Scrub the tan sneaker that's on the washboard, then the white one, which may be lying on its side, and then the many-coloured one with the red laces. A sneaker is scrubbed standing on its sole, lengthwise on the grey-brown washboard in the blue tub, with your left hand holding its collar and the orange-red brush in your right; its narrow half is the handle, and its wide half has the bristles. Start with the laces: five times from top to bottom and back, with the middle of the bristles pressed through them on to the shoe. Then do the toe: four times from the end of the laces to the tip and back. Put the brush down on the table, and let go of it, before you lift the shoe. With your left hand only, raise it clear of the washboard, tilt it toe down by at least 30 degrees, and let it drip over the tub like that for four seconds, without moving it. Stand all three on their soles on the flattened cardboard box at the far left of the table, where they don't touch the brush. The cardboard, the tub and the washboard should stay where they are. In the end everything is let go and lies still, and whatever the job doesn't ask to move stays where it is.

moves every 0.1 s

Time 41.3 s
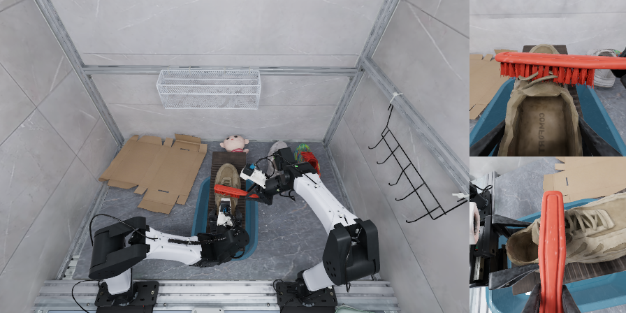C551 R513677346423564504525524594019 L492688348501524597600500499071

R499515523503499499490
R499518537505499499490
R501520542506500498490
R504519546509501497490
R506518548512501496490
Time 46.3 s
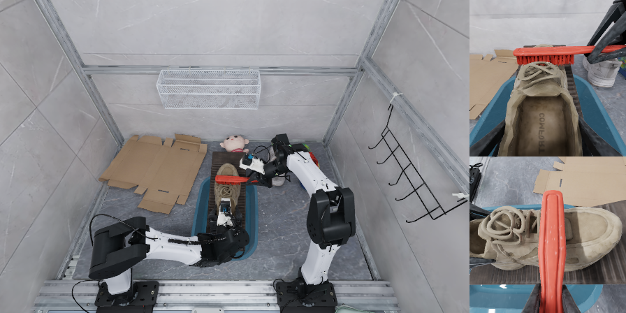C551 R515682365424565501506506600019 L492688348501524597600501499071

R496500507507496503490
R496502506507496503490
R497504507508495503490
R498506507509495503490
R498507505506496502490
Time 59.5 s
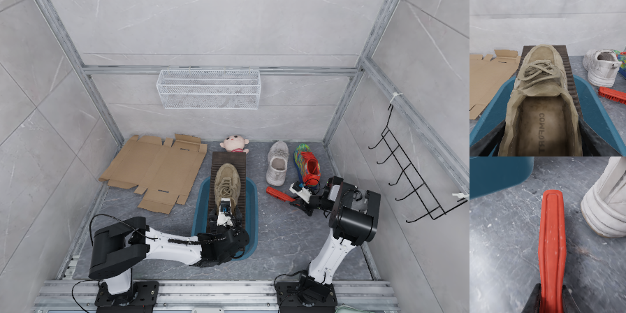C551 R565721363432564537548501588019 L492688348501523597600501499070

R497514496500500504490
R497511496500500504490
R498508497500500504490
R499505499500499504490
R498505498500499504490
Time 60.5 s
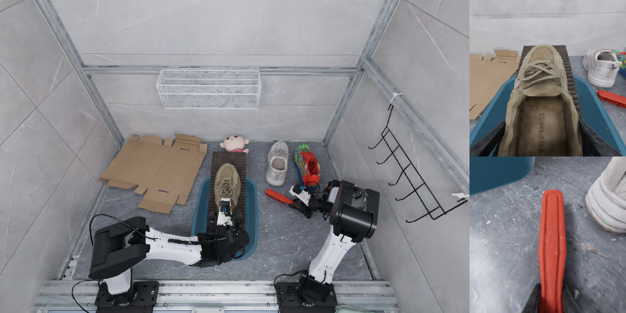C551 R565724362430561537548503588019 L492688348501523597600501499070

hold
hold
hold
hold
hold
R500501499499500500522
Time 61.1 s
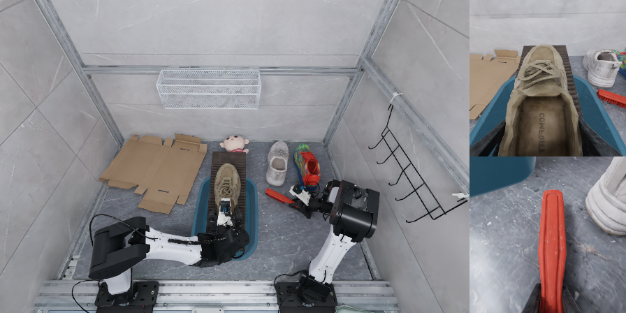C551 R565724362430561537548502588019 L492688348501523597600501499070

R500501499499500500522
R500501499499500500519
hold
hold
hold
R500493498498501500500
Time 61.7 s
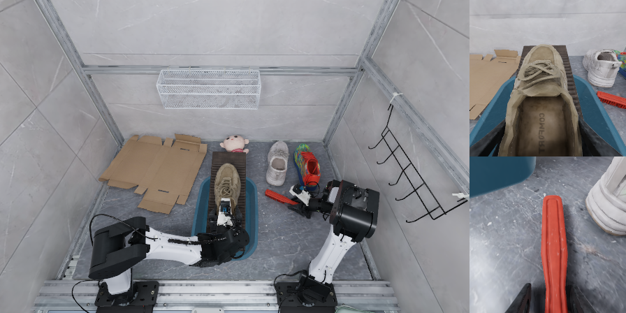C551 R565724362429560537548503588040 L492688348501523597600501499070

R499484497496502501500
R500472503495507500500 L499495500499500502490
R503460512496512499500 L497490499499500504490
R504452523497518496508 L496481498497501504490
R505452530496523495508 L496473498496502505490
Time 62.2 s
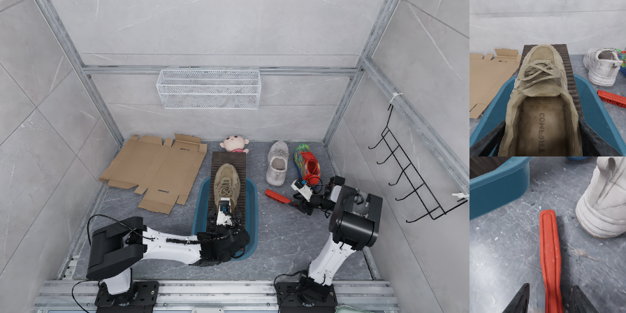C551 R564714363432561540557509582045 L491688347500526597600502499070

R502458533495527494510 L496465497492503504490
R503463535495530494506 L497459497488504502490
R504465536495532493509 L498454496484504498490
R506465536496533493506 L497453496482505495490
R507465538497533493509 L496456496481505494490
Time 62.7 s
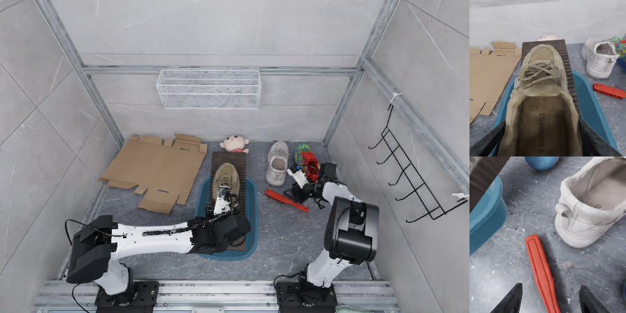C551 R559705371448570549578515561059 L490677348504544589600504494070

R509462540500533492506 L495460495480506494490
R509461540501533492510 L496463495479507495490
R508461539502534492507 L498462495479508494490
R508462538503534492509 L499461495479508493490
R508465537502534493506 L500461495480508492490
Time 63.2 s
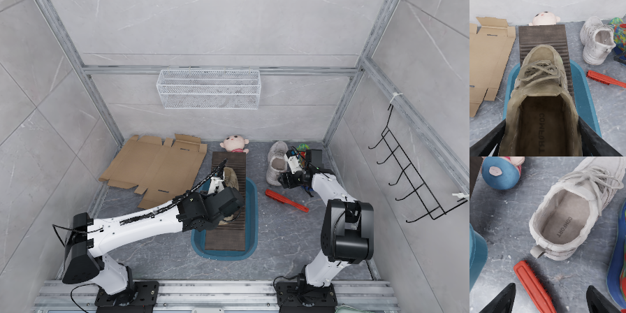C551 R556697382470577556594512533073 L487668348509569572600498490070

R508470535501534493509 L501463495480509491490
R508476534500534493506 L502468495480509492490
R507481531499533493509 L505474496479510493490
R506481530499533494507 L508478497479511493490
R505479532502530494510 L510482498481511493490
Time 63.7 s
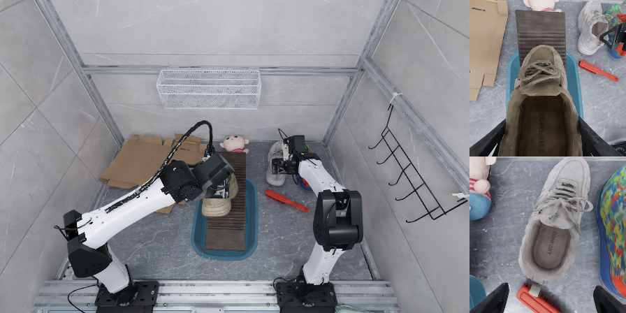C551 R553694394493583555600507502087 L484659350516584551599487491070

R504478531504526495506 L510483498485511493490
R503479528505522495500 L511484498488511493490
R506480521506517496500 L513486497493510494490
R507484518506513496500 L514486498495510494490
R507487517507510496500 L514486499497509493490
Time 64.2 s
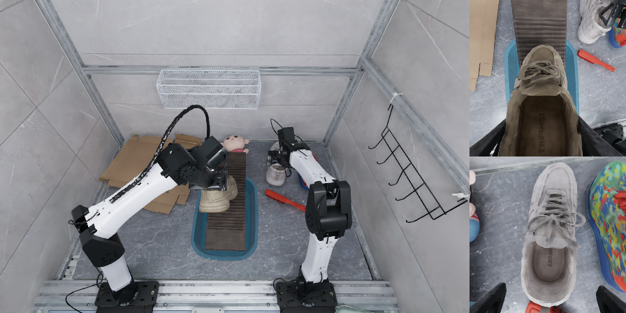C551 R552694400505585553599504485091 L483658351518591537598484491070

R505488520507508496500 L514485502498509492490
R503488521508507496500 L514484504499508492490
R502486521508507497500 L515484504499508492490
R502484521509507497500 L517484503499508492490
R502484521509506497500 L516485502499508492490
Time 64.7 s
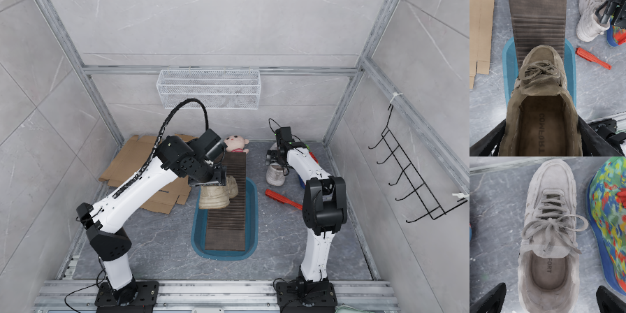C551 R552697402507586551598503481091 L483656352520592532598481492070

R503483519509506497500 L515486501499508493490
R503482517509505497500 L515487500501508493490
R503480516509505497500 L515488499502508493490
R503479515510504497500 L515488499502508493490
R503479515510504497500 L515488499502508493490
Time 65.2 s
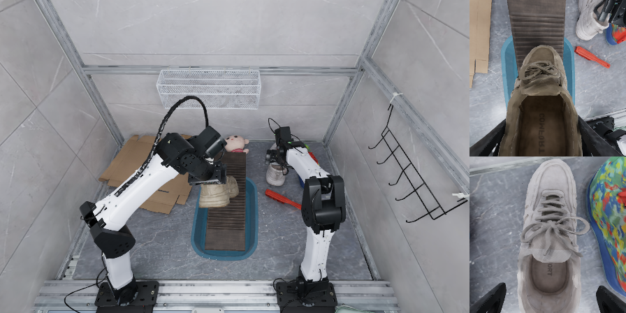C551 R552697403508586551598503480091 L483656353522593530598480491070

R503480515509504497500 L515488499502507494490
R502481514509504497500 L513489500503506494490
R502483512508503498500 L511492501503504495490
R502491507505502499500 L507496501502503497490
R502495503 L505497501
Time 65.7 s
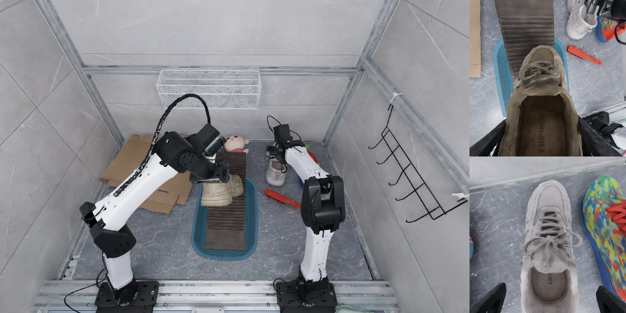C551 R552694407512582556597501477091 L486654353527592530596476486070

R501496501 L503498501
R500497500 L501498501
R500498499
R500498499
R500498499
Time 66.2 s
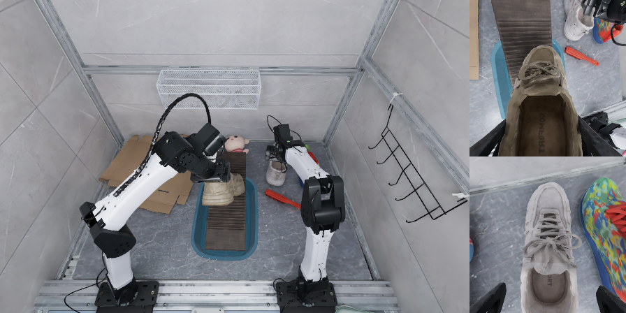C551 R552693407513581557597501477091 L487653353528591530596475485070

R500498499
R500498499
R499498499
R499498499
R499498499
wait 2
R500509509502499500500
R500518518503499501500
R500519518
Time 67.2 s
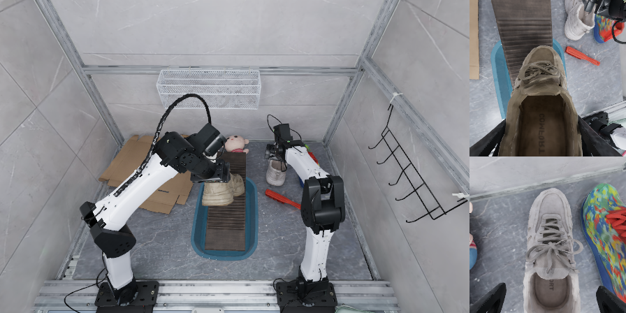C551 R552692410512579560597503477091 L487654353528591530596475485070

R500531515
R502540512497499499500
R503542511495500499500
R504542508495500499500
R505538506495499499500
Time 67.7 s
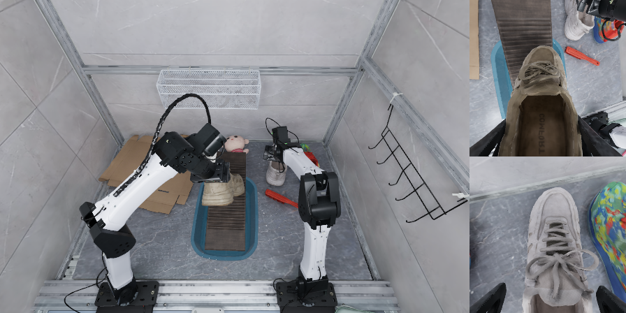C551 R552699413511579560597504477091 L487653353528591530596475485070

R505531506496499499500
R505529505496499499500
R504531504496499499500
R503532504495499499500
R503531504496499499500
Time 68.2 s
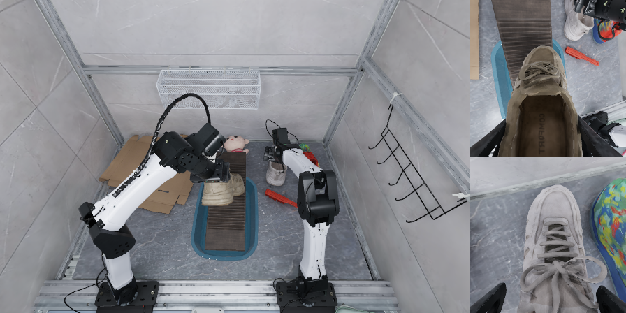C551 R552703415511579560597504477091 L487653353528591530596475485070

R504529503496499499500
R504525502496499499500
R503523501496499499500
R503523500496499498500
R503523500496499498500
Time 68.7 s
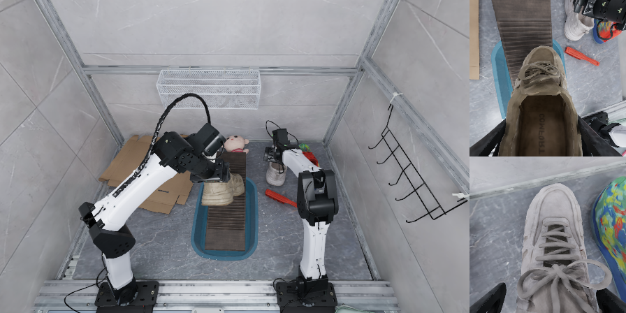C551 R552704416511579560597504477091 L487653353528591530596475485070

R503523500496499498500
R503520499496499499500
R503513499497500499500
R501505499
hold
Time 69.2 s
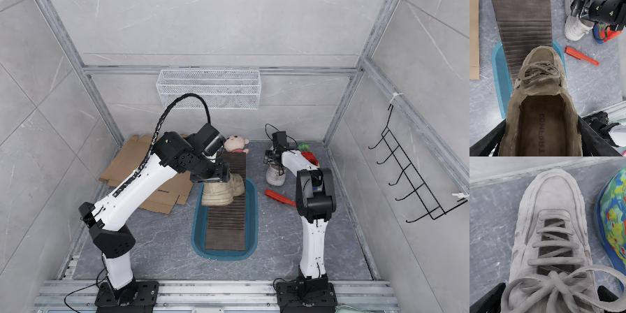C551 R553710416512581557597502477091 L487653353528591530596475485070

hold
hold
R499499499500500500460
R499499499500500500460
R498499500500499501460
R498499500500499501460
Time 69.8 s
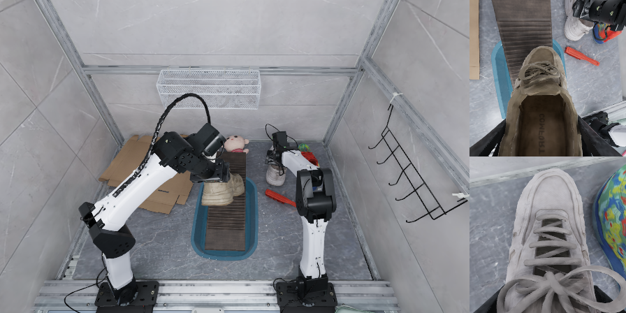C551 R554710416513581557597501477078 L487653353528591530596475485070

R498499500500499501460
R498499500500499500460
R499493497498500500490
R500488494497500500490
R501476493496500500490
R501465493496500499490
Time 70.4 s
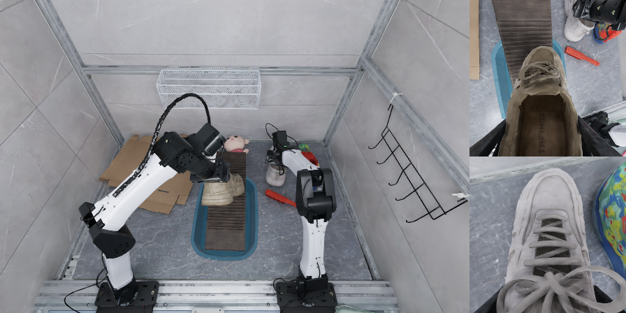C551 R554709414512583554597501477078 L487653353528591530596475485070

R500454495
R501445500
R502433511508501500490
R502424518513501500490
R502435518513501500490
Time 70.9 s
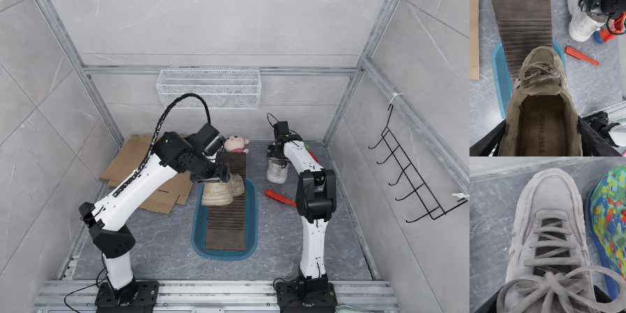C551 R553700412511587548597500478078 L487653353528591530596475485070

R502450514512501500490
R502464509510501499490
R502469507508501499490
R502468509509501499490
R503467510510502499490
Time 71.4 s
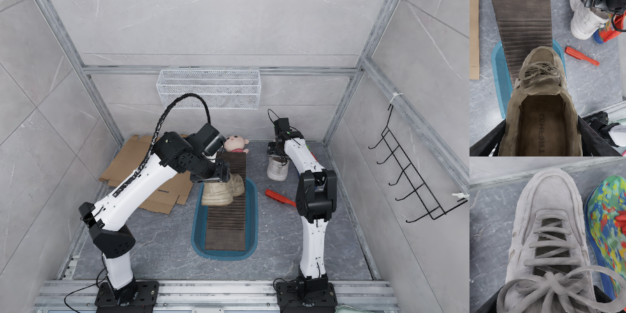C551 R553696413511586549598500478078 L487653353528591530596475485070

R503467511511502499490
R503469510510502499490
R503472508509502500490
R502476507508501500490
R501482506506501500490
